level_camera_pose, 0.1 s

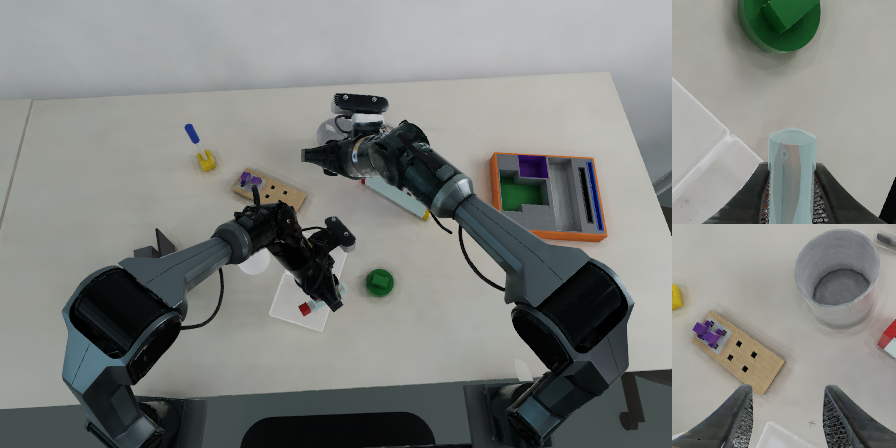R 1 655 395, -33 82 46, 94 31 12, 39. L -15 798 199, 39 88 -26, 44 -43 -79, 22. Camera 860, -1 92 39, 100 1 0
R500664349467582546594531512039 L496700300539588474544457421022

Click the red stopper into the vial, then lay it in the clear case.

R500664349466582546594531512040 L494700298533592479528469409000
